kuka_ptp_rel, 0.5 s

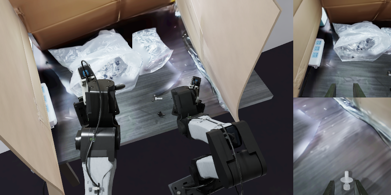R joints -5 70 15 9 24 26, 272 -242 35, 60 -46 -66, -63 -77 -3, 28. L joints -24 53 65 -48 -18 -12, 275 88 299, 83 -2 -56, -3 -100 -1, 24. Camera -188 130 1048, 46 -20 -86, -41 -91 0

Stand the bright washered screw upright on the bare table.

R: PTP_REL {A1 -0.06, A2 0.14, A3 -0.14, A4 0.25, A5 -0.04, A6 0.01}
R: GRIP(26.7)
L: GRIP(23.6)
